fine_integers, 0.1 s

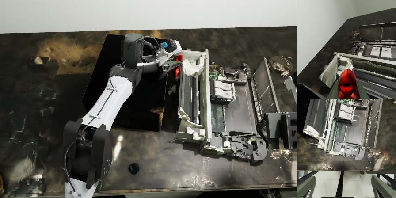R 275 -275 302, 48 0 -88, 0 -100 0, 92. L 598 -97 186, 34 -91 -22, -92 -28 -26, 26. Camera 100 24 699, 55 -2 -83, -4 -100 0
27507,-27497,30189,30419,3,7802,9220,59814,-9686,18592,15379,-14174,14874,2625

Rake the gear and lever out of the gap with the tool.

27521,-27496,30212,30414,6,7822,9220,63567,-10085,17102,18511,-11256,15293,0
